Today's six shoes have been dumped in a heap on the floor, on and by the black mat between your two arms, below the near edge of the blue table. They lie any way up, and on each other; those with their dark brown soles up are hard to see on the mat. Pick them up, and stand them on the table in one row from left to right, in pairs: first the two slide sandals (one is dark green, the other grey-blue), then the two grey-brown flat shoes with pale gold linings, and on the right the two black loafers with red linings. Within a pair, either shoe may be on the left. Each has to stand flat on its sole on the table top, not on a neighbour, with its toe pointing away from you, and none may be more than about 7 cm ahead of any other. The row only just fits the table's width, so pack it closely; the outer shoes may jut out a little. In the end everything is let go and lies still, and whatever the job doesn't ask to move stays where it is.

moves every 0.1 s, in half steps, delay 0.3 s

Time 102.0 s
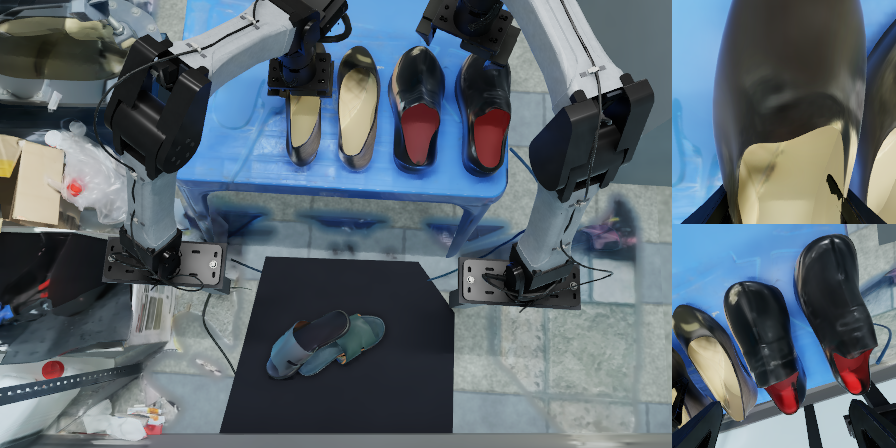C579 R545698357500600500590500457092 L486732354503600498600496494064

L498522498
L498522498
L498516498
L498510498
L500504498
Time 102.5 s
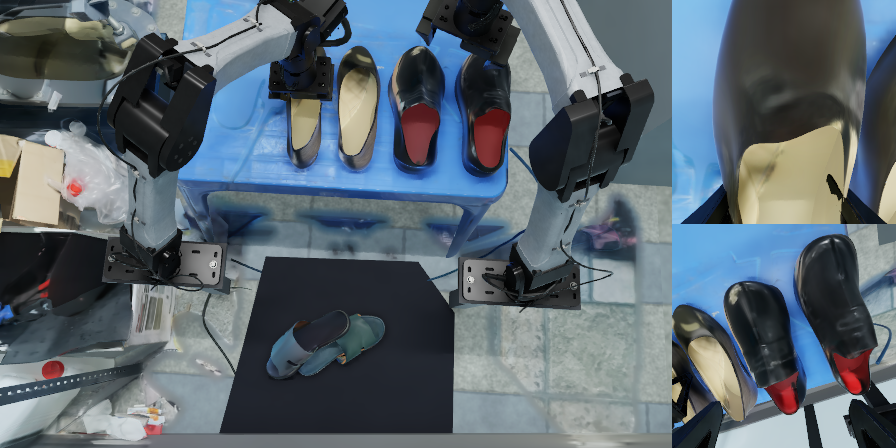C579 R545698357500600500590500457092 L486735354504600498600496494064

hold
hold
L500502500498500502524
L500502500498500500524
L502500500500500500519
hold
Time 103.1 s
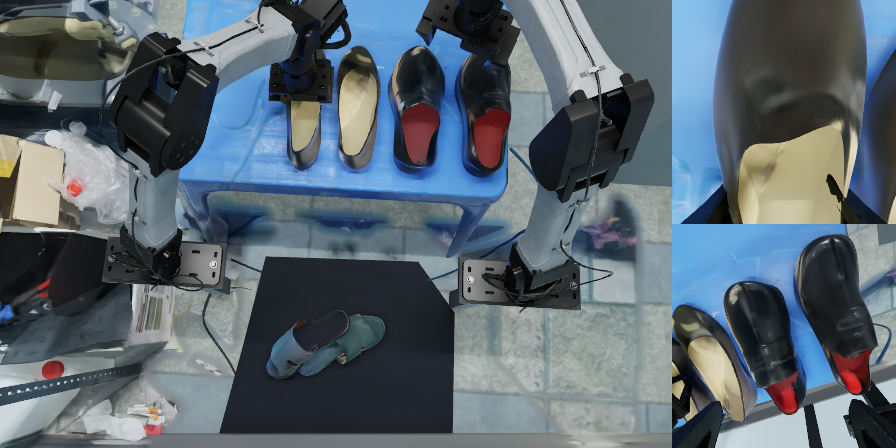C579 R545698357500600500590500457092 L486737354503600497600497494067

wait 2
R487502483498492500500 L503468507502500498500
R474506468498484502500 L504440511505500497500
R468508457498480502500 L510420520509500494500
R459504441497474504500 L511400525515500489500
R456494434501470506500 L508386522517498489500
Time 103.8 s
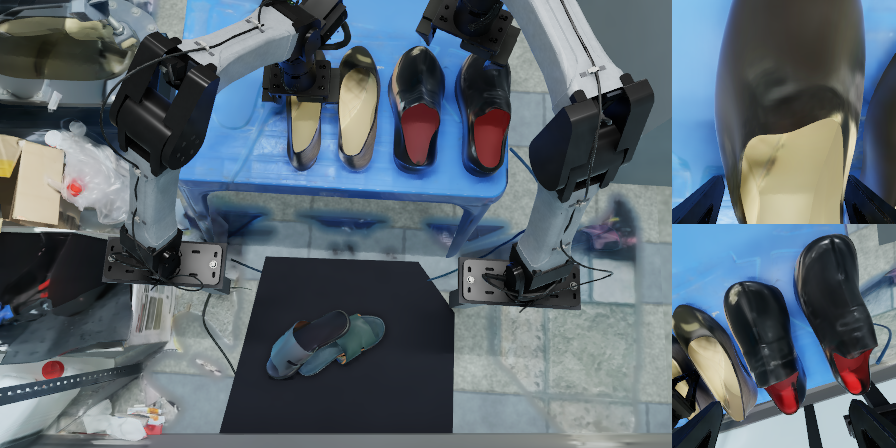C579 R545699357500600499591500458092 L485735353502600495600498494086

R455492430500470508500 L506376522519498488500
R456496428500468508500 L483390515521488488500
R456502424498466508500 L456406503518478491500
R457504422498466508500 L433420490515472497500
R467500440498474508500 L442448484508478500500
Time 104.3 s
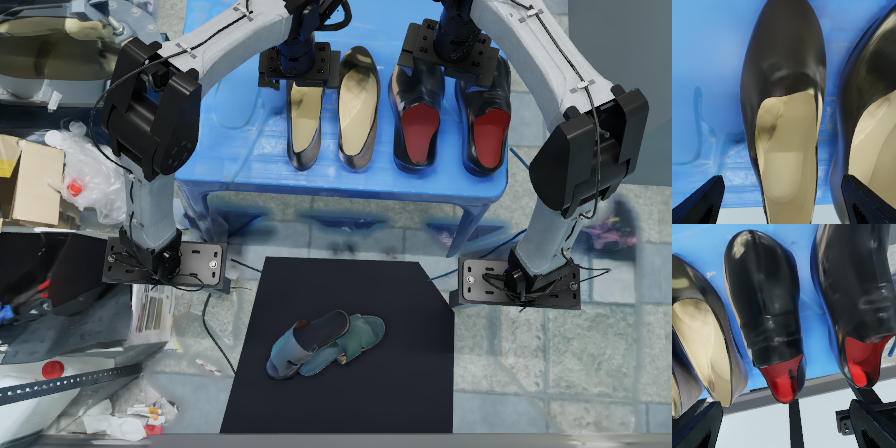C579 R537702346500600496597499475092 L486720355505600499600495496086

R467500440498474508500 L438458483508478502500
R466504434498472508500 L428460481508476502500
R461508421496466507500 L414452481510470502500
R472502439498474508500 L435458487510478502500
R471504441498476510500 L435462487512478502500
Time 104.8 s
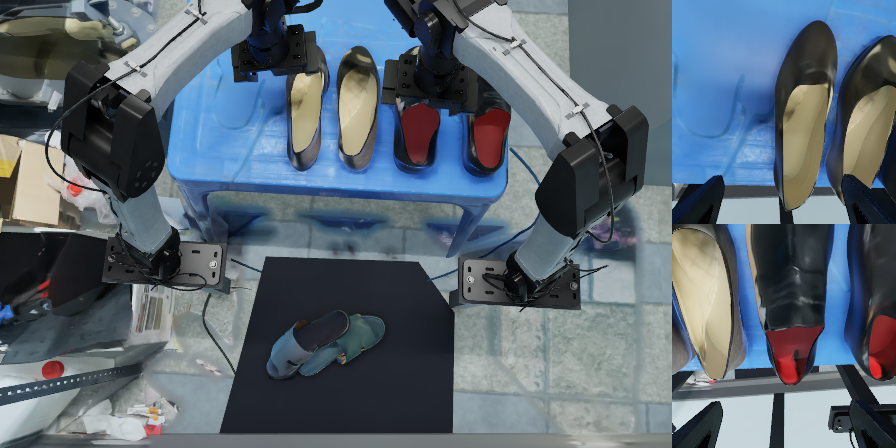C579 R530705334499600495600501492092 L475710354508600504599491511086

R470510437498474510500 L426468481509478504500
R465514423496468509500 L411464478509474504500
R475508440496474507500 L434466485510480502500
R477510442496474507500 L435470481509482504500
R474514438498472510500 L428474475507480504500
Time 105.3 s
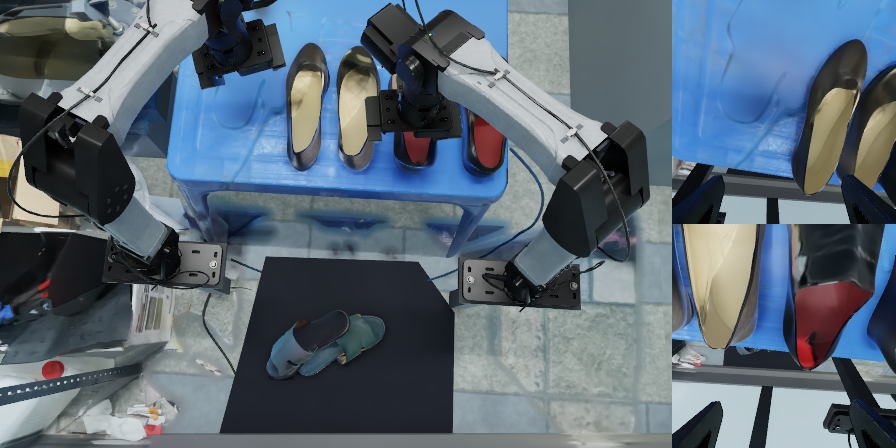C579 R523709321496600492599504512092 L460701351508599510595489529086

R468518426498468510500 L412468472509474504500
R479510441496476507500 L435472479509482504500
R481514445496476507500 L435474479509482504500
R477522442496472509500 L428480473505480505500
R475528432496468509500 L415478468505476505500
